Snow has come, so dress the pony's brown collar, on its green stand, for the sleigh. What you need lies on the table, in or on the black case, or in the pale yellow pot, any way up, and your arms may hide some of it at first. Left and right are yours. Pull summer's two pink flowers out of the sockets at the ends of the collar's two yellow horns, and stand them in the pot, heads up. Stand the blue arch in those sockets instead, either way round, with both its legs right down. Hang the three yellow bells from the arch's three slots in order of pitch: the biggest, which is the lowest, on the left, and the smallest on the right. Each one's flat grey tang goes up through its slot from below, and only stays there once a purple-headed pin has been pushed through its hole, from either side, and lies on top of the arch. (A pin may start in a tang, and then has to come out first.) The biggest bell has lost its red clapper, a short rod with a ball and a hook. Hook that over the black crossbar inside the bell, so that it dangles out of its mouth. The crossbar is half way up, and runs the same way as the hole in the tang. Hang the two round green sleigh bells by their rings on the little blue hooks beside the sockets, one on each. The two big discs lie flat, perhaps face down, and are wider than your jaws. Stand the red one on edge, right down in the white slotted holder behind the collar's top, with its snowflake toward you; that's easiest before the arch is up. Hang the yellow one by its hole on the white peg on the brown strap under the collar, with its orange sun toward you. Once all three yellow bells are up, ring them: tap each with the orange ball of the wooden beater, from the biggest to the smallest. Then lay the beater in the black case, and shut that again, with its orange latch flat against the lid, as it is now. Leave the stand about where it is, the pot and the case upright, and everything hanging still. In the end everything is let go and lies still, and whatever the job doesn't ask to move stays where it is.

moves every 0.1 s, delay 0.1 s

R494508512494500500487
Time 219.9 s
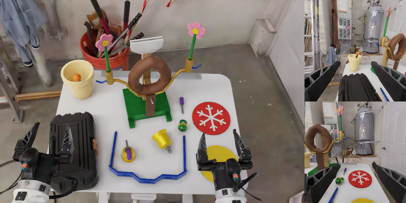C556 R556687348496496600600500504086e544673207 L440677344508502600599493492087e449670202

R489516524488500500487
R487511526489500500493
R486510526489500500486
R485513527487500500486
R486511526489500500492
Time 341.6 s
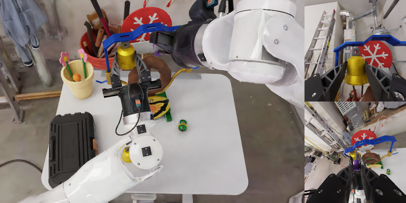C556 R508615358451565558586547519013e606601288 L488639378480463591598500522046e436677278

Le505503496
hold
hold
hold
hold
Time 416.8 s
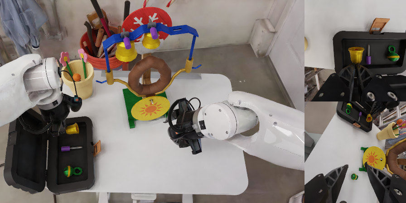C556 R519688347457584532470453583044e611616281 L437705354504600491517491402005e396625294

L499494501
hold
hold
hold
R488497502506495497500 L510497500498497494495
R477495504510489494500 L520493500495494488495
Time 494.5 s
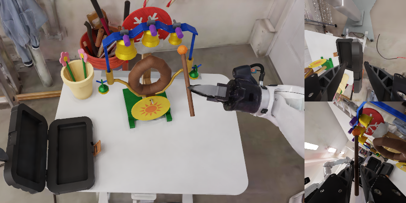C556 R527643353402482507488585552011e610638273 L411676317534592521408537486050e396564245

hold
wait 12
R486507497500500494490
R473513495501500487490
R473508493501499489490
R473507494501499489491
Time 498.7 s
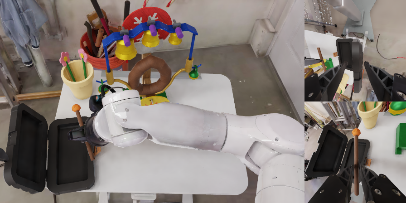C556 R459686341457586529588531537011e565637312 L411676317534592521408537486050e396564245

R483516493500505491491
R485516496500506491491
R482523498500510487490e448487507
R483516495499505491491e461481507
R489514501501505492491
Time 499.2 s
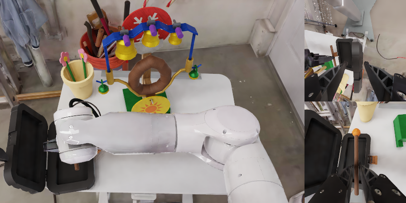C556 R450695337478592533596514526011e542635315 L411676317534592521408537486050e396564245

R488517501501507491490
R485517495500505491490e461489497
R492512498500504494490e473483499
R496509502501502497490
R499511502
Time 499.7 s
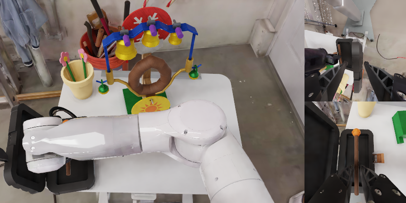C556 R445702337492593536598502518011e528629314 L411676317534592521408537486050e396564245

R499511499499501499490
R499509499e493489500
R498508499e493486501
R500506503502501499490
R500508500
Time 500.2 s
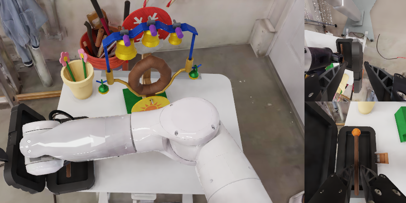C556 R445707337494593536599500517011e525627314 L411676317534592521408537486050e396564245

R499506499
R499504499e497495500
R499501499e497494500
hold
hold
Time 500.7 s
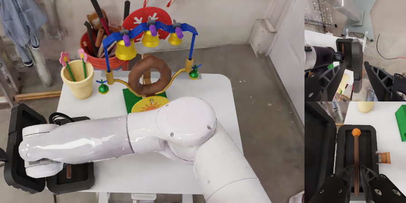C556 R444708336494593536599500517011e524626313 L411676317534592521408537486050e396564245

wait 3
R500508500499501500490
R500516501
R501520502498500499490
R501520502
R501511501
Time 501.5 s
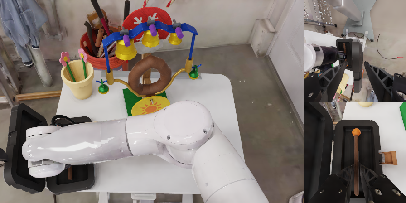C556 R445715337494594534599500516011e523628313 L411676317534592521408537486050e396564245

R501504500
R500500500500499500516
R500500500500499500516
R500500500500500500512
hold
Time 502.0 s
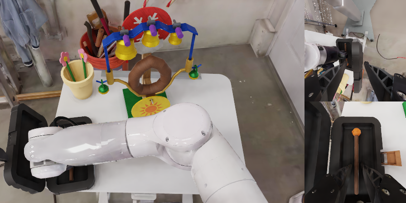C556 R445716337494594534599500516025e523629313 L411676317534592521408537486050e396564245

R501488496
R501477492
R499470490
R500470490e503478505
R514481498499501504500e523481509
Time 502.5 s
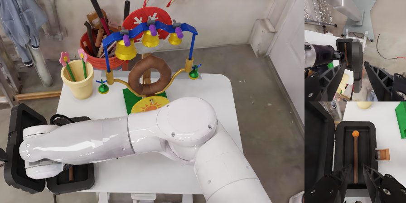C556 R445706333494594533599500516025e528625314 L411676317534592521408537486050e396564245

R529492508498501507500
R536498510496502509500
R522498504497502506500
R522498504498502506493
R527497505497501509493
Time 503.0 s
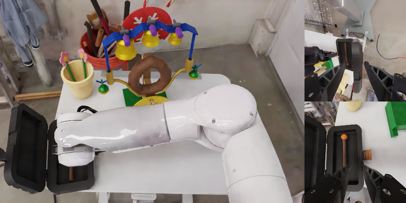C556 R458704336483594529598513513023e546622318 L411676317534592521408537486050e396564245

R536498509496503509500
R522498504497502506500
R522498504498501506500
R528498506497501508500
R536498510496503508500
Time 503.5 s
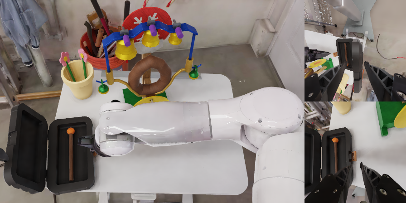C556 R474703341472593524596527508019e567622315 L411676317534592521408537486050e396564245

R522498505497502506500e531508487
R522498504497502506492e530509484
R528498505497502508492
R536498510497503509500
R523499505497502506500
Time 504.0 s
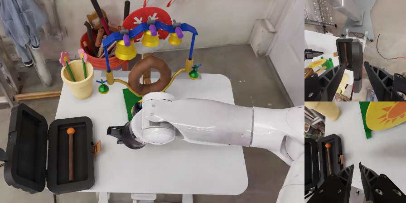C556 R489703345460590519591540503012e586624307 L411676317534592521408537486050e396564245

R523499506497503506500
R528497507497502508500
R537498510497503508500
R523498507498502506500e517505482
R524499508498503506495e515506482
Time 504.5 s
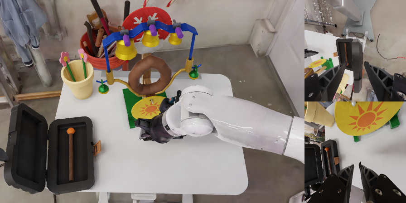C556 R502702348450585516586551498012e599624296 L411676317534592521408537486050e396564245

R529498508497502508495
R536499511496504507500
R524499508497503505500
R519499506498502505496
R518498505498501505500
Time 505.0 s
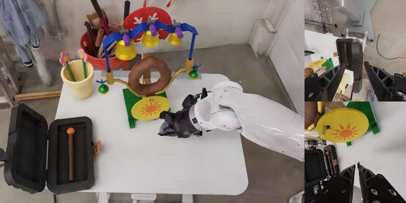C556 R514701351440579512579561492000e605624289 L411676317534592521408537486050e396564245

R520499507499502504500
R515499506499502504500
R512500504499501503500
R509499503
R508499503499501501500
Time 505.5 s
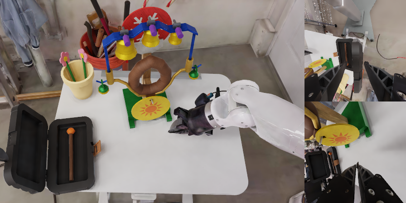C556 R521701354436576512575565489000e608624286 L411676317534592521408537486050e396564245

R507499502499501502500
R507499503
R508499503500501502500
R505499502
R503500501
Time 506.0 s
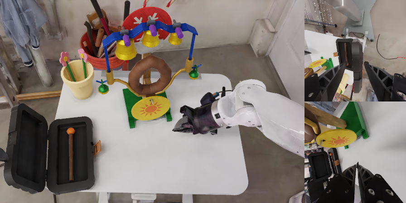C556 R525701355434574512573567487000e608624284 L411676317534592521408537486050e396565245

hold
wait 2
L504514503
L508528505
L511531504
L511528505499500501500
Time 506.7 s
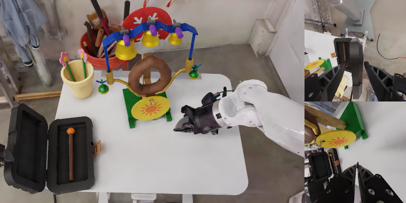C556 R525701355434574512573567487000e608624284 L414684319533592521408537486050e394567250

L515513504498500509500
L520498503497500517500
L528492503496502518500
L533494502495503517500
L536499502494503517506e541481546
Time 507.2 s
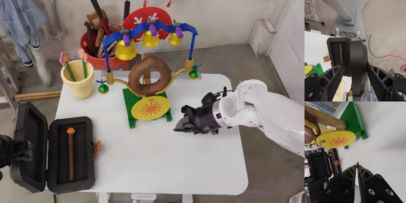C556 R525701355434574512573567487000e608624284 L423686322507599515402510483050e401564262

L537502503493503517506e551484552
L523502501495502510500
L523505503496501510500
L527509504495499515500
L522507503496502509500
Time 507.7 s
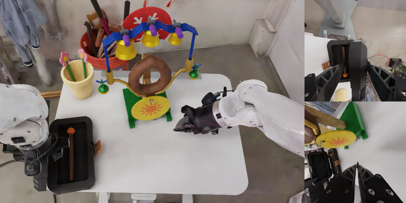C556 R525701355434574512573567487000e608624284 L438687323481598504403482484056e422560283

L520510503496501510500
L524514504495498516500
L530521505494499517506
L527524506495498518506
L522524505496498518505
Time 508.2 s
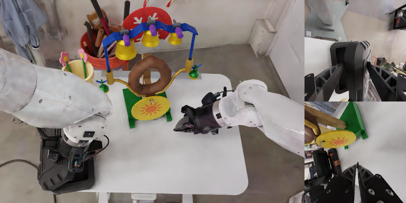C556 R525701355434574512573567487000e608624284 L449696325455589493412455485061e447569300

L519523505497499517500
L511514504498500510500
L508513503498500509500
L505513502498499513500
L506512501499500509500
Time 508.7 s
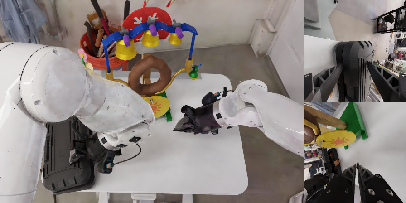C556 R525701355434574512573567487000e608624284 L455704326435575488426434487063e465585309

L507506503500500504500e499517507
L508502503e494513507
L511503501
L509502501
L508501501
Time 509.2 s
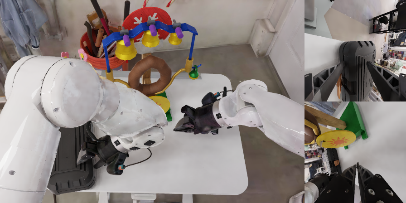C556 R525701355434574512573567487000e608624284 L459706327432572488429431487063e468592311

L507501501
L508501501
L507501500
L504500500e497505503
Le496504503
